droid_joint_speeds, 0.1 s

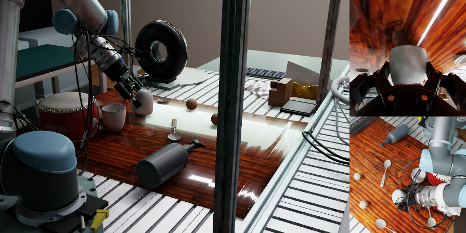R joints 25 -64 90 -106 -129 -75, 579 151 44, 16 -63 -76, 97 25 -1, 72. Camera -516 -587 507, 81 45 -37, 49 -87 0

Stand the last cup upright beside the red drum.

[-0.36, -0.20, 0.01, -0.04, 0.69, -0.42, 0.65]
